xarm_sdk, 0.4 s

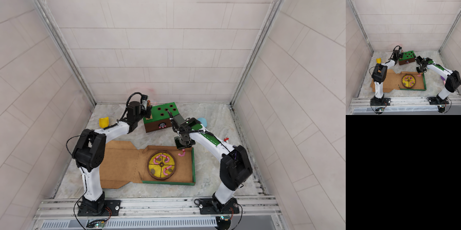R 281 -130 130, 13 3 -99, -25 97 0, 11. L 554 83 182, 88 -36 -31, 39 92 4, 30. Camera -122 -58 893, 64 -2 -77, -2 -100 1
right.set_servo_cartesian([280.7, -130.4, 129.7, 179.9, 7.6, -165.6])
right.set_gripper_position(105)
left.set_servo_cartesian([554.4, 83.3, 182.1, 172.1, 71.8, 149.5])
left.set_gripper_position(271)

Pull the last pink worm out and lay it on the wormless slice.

right.set_servo_cartesian([263.1, -90.7, 121.7, 179.8, 7.2, -150.7])
right.set_gripper_position(61)
left.set_servo_cartesian([556.7, 75.4, 181.5, 179.0, 76.8, 143.5])
left.set_gripper_position(347)
